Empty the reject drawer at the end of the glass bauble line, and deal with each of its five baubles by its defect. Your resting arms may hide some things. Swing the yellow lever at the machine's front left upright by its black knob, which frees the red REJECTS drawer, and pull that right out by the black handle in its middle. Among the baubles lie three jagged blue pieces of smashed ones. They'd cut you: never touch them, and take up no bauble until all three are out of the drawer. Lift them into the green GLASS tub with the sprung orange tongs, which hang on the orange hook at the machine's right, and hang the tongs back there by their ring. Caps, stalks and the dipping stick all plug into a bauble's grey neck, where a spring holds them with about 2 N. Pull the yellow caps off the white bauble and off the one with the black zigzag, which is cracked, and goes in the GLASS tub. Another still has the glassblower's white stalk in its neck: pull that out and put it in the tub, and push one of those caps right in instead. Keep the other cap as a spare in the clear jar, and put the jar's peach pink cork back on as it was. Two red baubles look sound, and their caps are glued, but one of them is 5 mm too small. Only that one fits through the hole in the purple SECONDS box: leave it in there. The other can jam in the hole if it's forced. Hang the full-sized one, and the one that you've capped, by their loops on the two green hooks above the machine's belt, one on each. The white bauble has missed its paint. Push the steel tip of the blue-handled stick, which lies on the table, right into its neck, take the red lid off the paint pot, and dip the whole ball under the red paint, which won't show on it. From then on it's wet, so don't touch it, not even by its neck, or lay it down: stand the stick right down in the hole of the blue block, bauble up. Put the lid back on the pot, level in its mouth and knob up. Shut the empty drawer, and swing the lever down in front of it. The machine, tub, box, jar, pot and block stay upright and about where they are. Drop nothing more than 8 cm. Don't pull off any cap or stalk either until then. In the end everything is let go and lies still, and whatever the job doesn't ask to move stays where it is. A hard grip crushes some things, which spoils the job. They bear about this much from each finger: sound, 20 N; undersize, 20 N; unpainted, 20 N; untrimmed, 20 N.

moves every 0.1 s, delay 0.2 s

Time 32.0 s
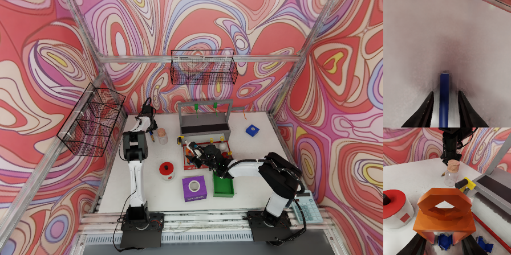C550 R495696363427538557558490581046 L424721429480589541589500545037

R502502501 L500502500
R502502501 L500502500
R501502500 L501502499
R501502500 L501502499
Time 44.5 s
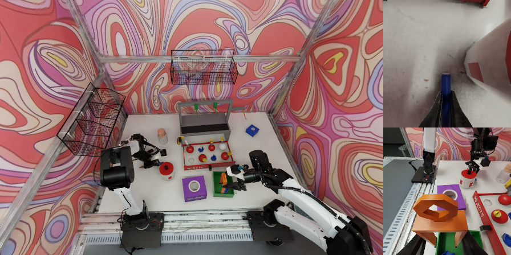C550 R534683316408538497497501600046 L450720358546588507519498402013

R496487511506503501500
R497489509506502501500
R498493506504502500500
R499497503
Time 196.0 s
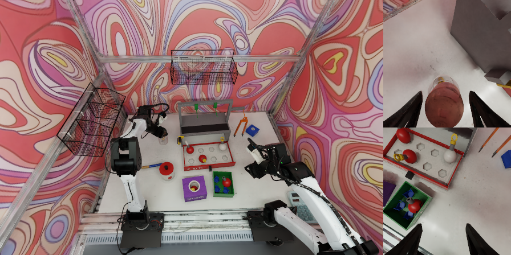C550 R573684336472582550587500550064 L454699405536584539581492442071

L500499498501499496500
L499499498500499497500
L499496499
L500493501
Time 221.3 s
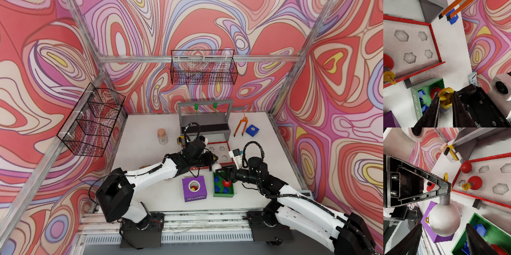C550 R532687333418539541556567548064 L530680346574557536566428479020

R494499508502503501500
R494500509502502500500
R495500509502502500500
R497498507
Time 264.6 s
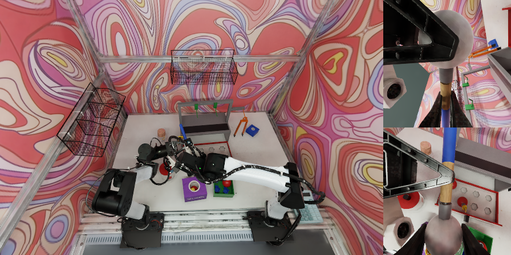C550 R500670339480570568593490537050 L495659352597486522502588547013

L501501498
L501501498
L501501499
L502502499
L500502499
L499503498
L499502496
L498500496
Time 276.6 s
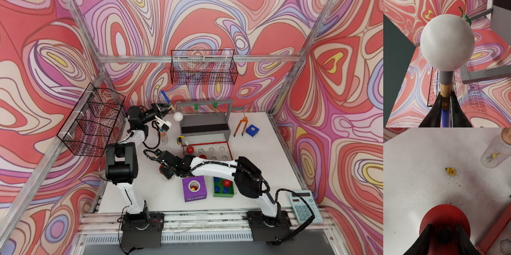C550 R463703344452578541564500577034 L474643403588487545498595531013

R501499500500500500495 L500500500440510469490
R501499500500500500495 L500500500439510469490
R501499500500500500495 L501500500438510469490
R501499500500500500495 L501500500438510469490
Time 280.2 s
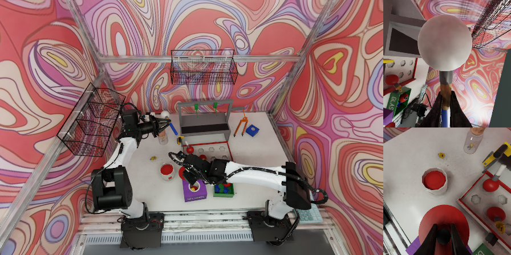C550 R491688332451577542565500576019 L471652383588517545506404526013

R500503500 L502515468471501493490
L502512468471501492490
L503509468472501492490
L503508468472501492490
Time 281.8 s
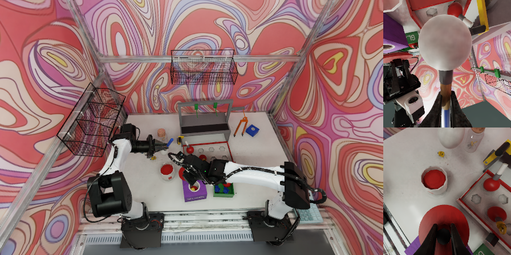C550 R491689332452577542565500576019 L468669355590537522485478596013

L505509474472498488490
L505508480478499489490
L505507484483499490490
L506507486486499491490
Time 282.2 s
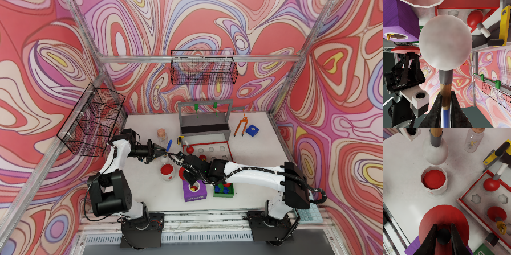C550 R491689332452577542565500576019 L468672349592537517483498598013

L505507488488499492490
L505507489489499492490
L505506491490499493490
L505504492491499493490
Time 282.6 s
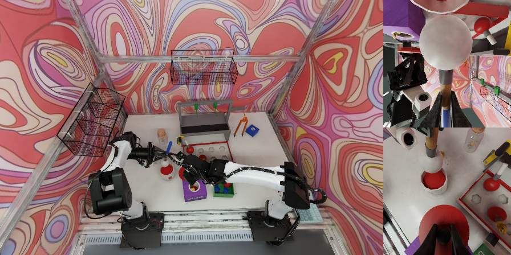C550 R491689332452577542565500576019 L468675348592536515482505598013

L504501493493499493490
L504500494493499493490
L504500494493499493490
L505500494493499493490
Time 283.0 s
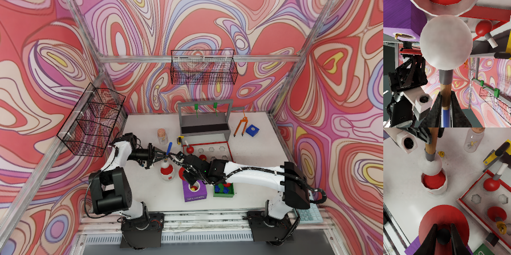C550 R491689332452577542565500576019 L468676347592536515482506598013

L504500494493500494490
L503498495495500496490
L502498497497500497490
L501498498
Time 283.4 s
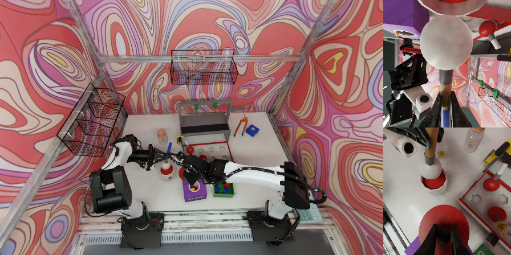C550 R491689332452577542565500576019 L469676346594532513482512598013

L501499498
hold
hold
hold
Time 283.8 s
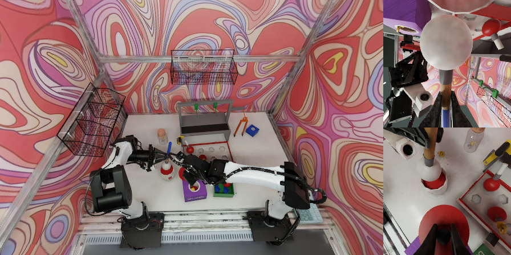C550 R491689332452577542565500576019 L470676346594530513482514597013

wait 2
L498505501
L496510502
L495514503
L494517504
L495513504
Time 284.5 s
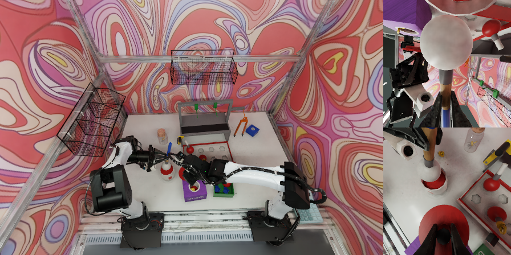C550 R491689332452577542565500576019 L469677346594530513482513598013

L496508504
L498512503
L498520503
L498528503
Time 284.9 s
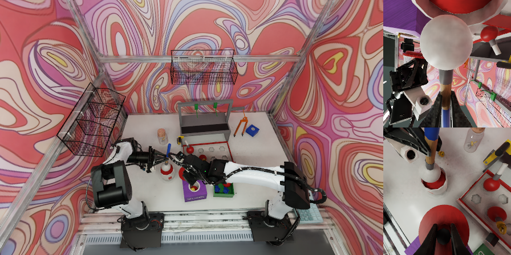C550 R491689332452577542565500576019 L468680346595530513482514597013

L498532504
L497531505503500502490
L497528506503500502490
L497521507504500502490
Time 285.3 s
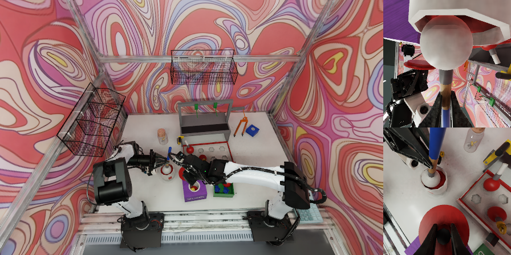C550 R491689332452577542565500576019 L469687345595530512483517597013

L497519506504500503490
L497517505503500502490
L497517504502500502490
L497515504
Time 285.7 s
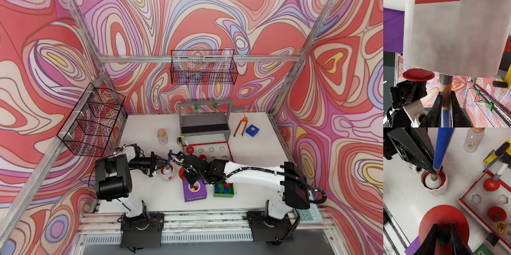C550 R491689332452577542565500576019 L469693345595530512483515597013

L498514503
L498513504502500502490
L498515503
L498514503
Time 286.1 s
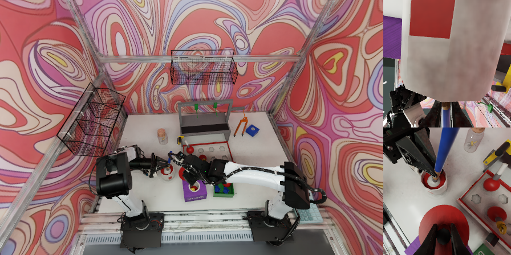C550 R491689332452577542565500576019 L469696346595530512483514597013

L498511503
L498508503
L498506503
L498506502
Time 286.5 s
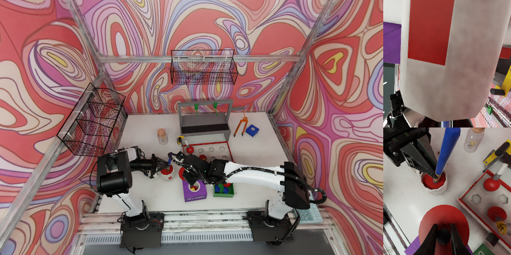C550 R491689332452577542565500576019 L468699346595530512483514597013

L498505502
L498505502
L498505502
L498504501
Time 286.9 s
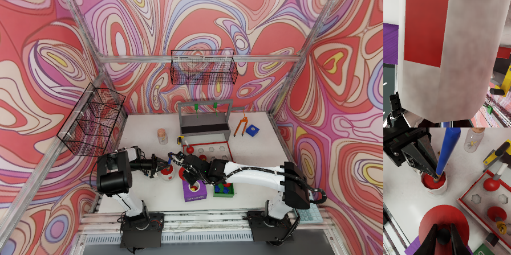C550 R491689332452577542565500576019 L468699346595530513483514598013

L498503501
L499502500
hold
hold
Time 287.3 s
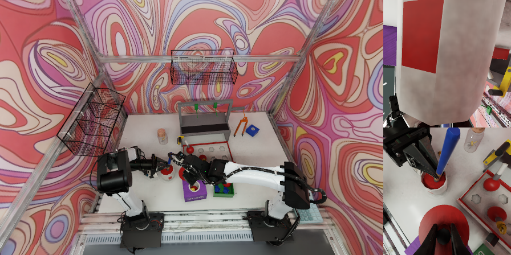C550 R491689332452577542565500576019 L468700347595530513482514597013

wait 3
L500502500
L500504500
L500504500
L500504500
L500503500
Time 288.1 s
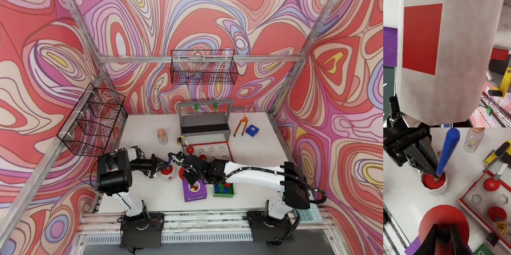C550 R491689332452577542565500576019 L468700347594531513482513598013

L500503499
L500503499
L500503499
L500503499
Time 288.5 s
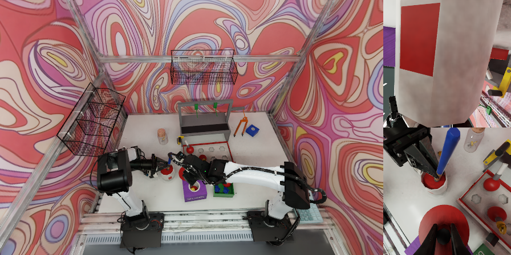C550 R491689332452577542565500576019 L468700347595530513482513598013

L500503499
L500503498
L500503498
L500503499
L499502499
L499502499
L500502500
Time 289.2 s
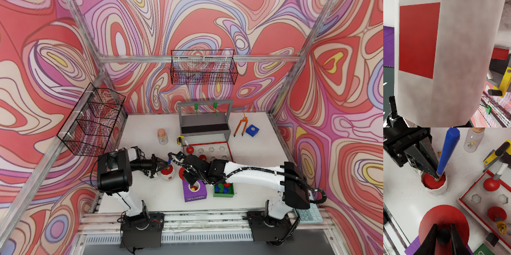C550 R491689332452577542565500576019 L468700347595529513482513598013

L500502499
L499502500
L500502500
L500502500
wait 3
L499492499
L499482500
L499470500
L500458500
L502447500501499497490
L504439500501498494490
L505440499500497492490
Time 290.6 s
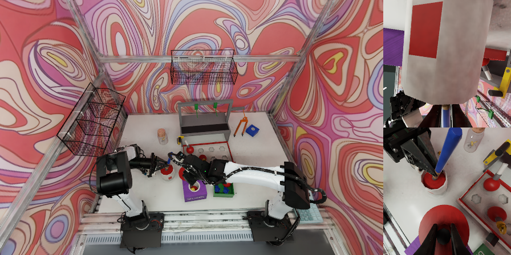C550 R491689332452577542565500576019 L467696347592537511483512598013

L505442499499497492490
L506442500500498492490
L506440503502498492490
L508444512510500494490
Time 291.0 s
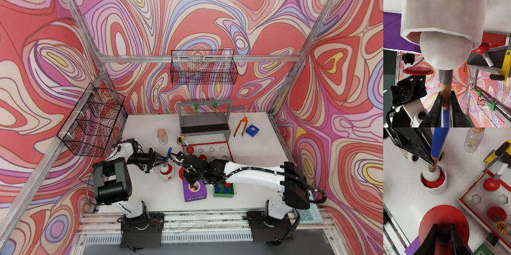C550 R491689332452577542565500576019 L466687347592539512483511598013

L510448519516503496490
L511453525521505498490
L511456529524506499490
L510461530526506500490
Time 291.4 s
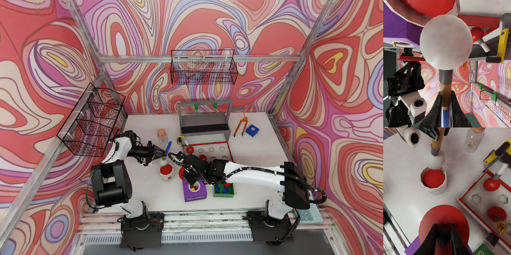C550 R491689332452577542565500576019 L466677352590541513485501599013

L510464531527507501490
L509464530529508501490
L509463530530508501490
R491502505 L508465527530509501490
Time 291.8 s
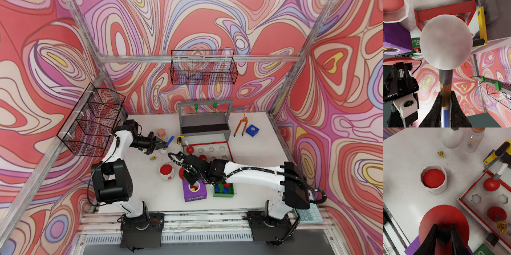C550 R491689332452577542565500576019 L467671362587546517493479597013

R482505509 L509465525531510502490
R469506515 L508466521529510502490
R461504519 L508468518528510501490
R460499520501500504500 L508469514526509500490
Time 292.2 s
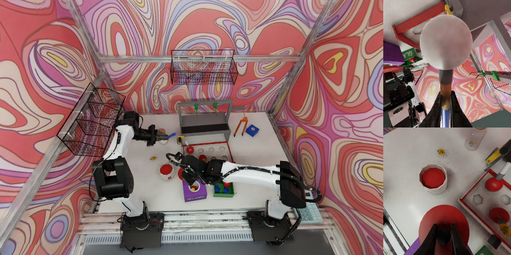C550 R488693333454579541565498576019 L468667371584550522503455589013

R460499520501500504500 L508470512525509500490
R458499521501500504500 L509469512525509500490
R458500522501499503500 L509468512525509500490
R463504521 L509468514528510501490
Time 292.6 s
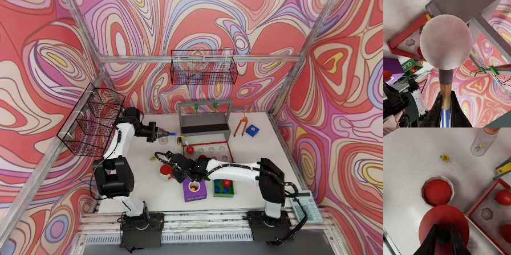C550 R475696338453578541565499576019 L467665376581552526512441580013

R468508520 L508467515531511502490
R480510514 L508466517533512504490
R489511509 L508464518535513505490
R497508505 L508464518536513505490
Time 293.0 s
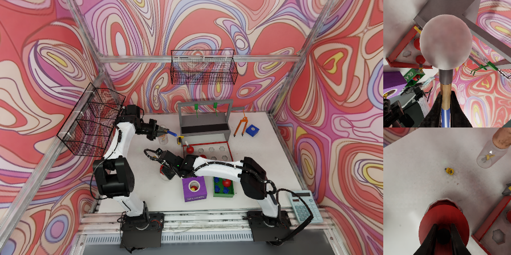C550 R464699342452577542565499576019 L467664379579553531520430569013

R497504505 L508464518536513506490
R497506505 L508464518536513506490
R498509505 L509463518537513506490
R499508504 L509462518537513507490
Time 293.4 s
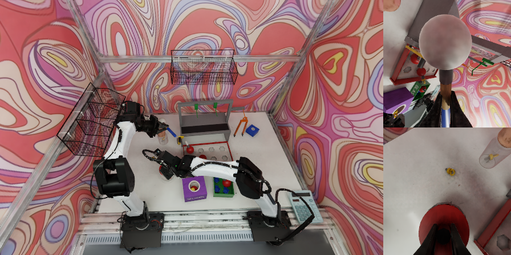C550 R463701343453578542565499576019 L466662385575554538535419546013

R499507504 L508462517538513507490
R500507504 L508464514537512508490
R500507504 L507465511538512508490
R500507504 L507467507537512509490
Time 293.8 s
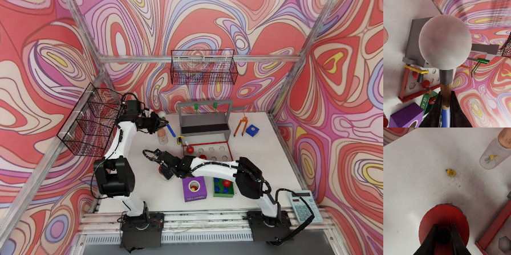C550 R463702343452577542565499576019 L466659391571552547547415523013

R501507503 L507463504538512509490
R501507502 L507457502541512510490
R500502500 L507455500542513510490
R500501500 L506456499542513510490
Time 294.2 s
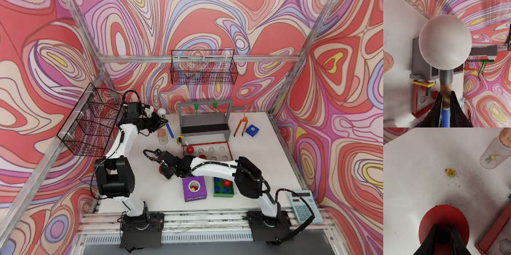C550 R463703344452577541565499576019 L465662394568551553557418506013

L506457499542513511490
L504459498542512511490
L503458498542511511490
L504456497539511509490
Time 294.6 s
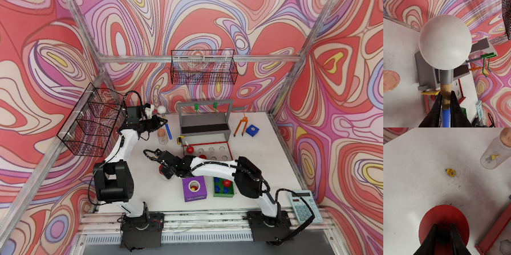C550 R463703344451577541564500577019 L464663394565545561568429480013

L505454497535510508490
L506453497529509505490
L506454495523508502490
L507457494519508501490
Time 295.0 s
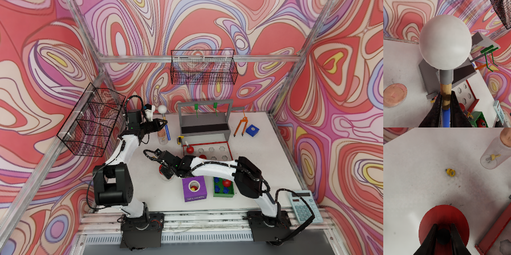C550 R463703344451577541564500577019 L463663394564538567573442464013

L507459493517508500490
L507461492516508499490
L507461492515508499490
L507465492513507498490
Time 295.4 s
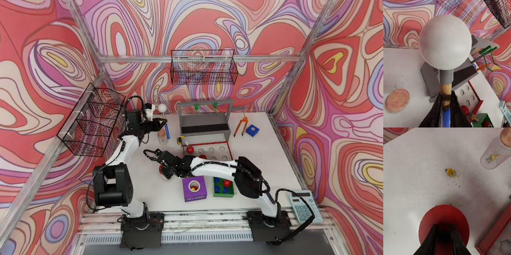C550 R463703344451577541564500577019 L463661395563536568574445461013

L507475493509507498490
L506487496504506498490
L504496498501504499490
L503499499
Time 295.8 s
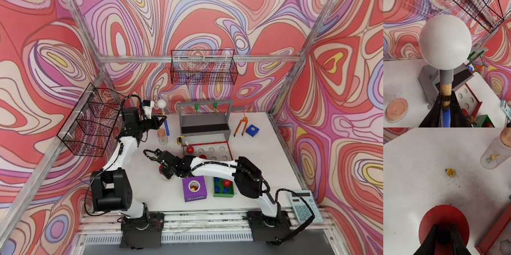C550 R463703344451577541564500577019 L464652393566528570572450452013

hold
hold
hold
L500501502
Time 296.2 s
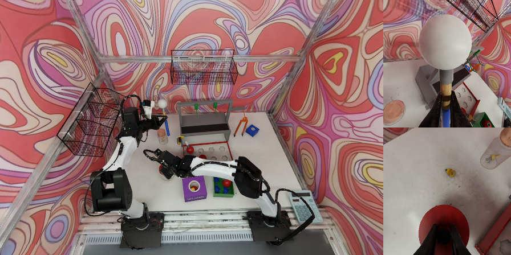C550 R463703344451577541564500577019 L465652393568527568570450449013

L500503501
L500504501
L500505501
L500505501
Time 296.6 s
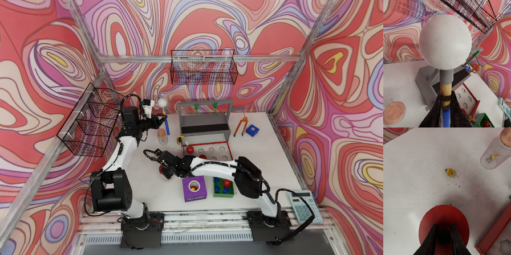C550 R463703344451577541564500577019 L465650393568526568570450449013

L500504501
L500504501
L500502501
hold
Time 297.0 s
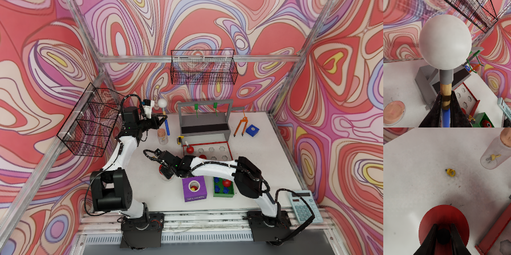C550 R463703344451577541564500577019 L465651393569527568570450449013

hold
R501500500500501500521
R501500500500501500521
R500498499500500501512
